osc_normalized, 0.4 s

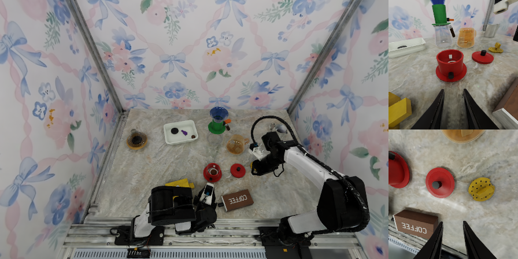R 260 -224 83, 7 22 -97, 36 -91 -18, 36. L 191 6 35, 92 -31 -24, -33 -94 -3, 33. Camera -120 83 879, 63 0 -78, 0 -100 1

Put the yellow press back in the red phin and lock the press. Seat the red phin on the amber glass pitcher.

[0.128, -0.056, -0.007, -0.061, 0.091, -0.435, 0.41, -0.001, -0.003, 0.000, -0.003, 0.010, 0.002, 0.27]
